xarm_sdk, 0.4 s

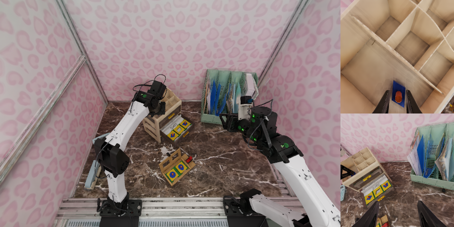R 302 -197 362, 85 31 -43, 21 -94 -26, 61. L 427 133 260, 52 -3 -85, -7 -100 0, 25. Camera -117 55 887, 64 1 -77, 0 -100 -1
right.set_servo_cartesian([301.5, -197.3, 362.3, -148.6, -60.1, -15.4])
right.set_gripper_position(540)
left.set_servo_cartesian([427.1, 132.6, 259.8, -179.7, -31.7, -3.9])
left.set_gripper_position(224)

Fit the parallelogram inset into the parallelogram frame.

right.set_servo_cartesian([301.7, -197.3, 362.4, -148.6, -60.2, -15.5])
right.set_gripper_position(545)
left.set_servo_cartesian([426.2, 132.6, 255.0, -180.4, -32.5, -3.5])
left.set_gripper_position(221)
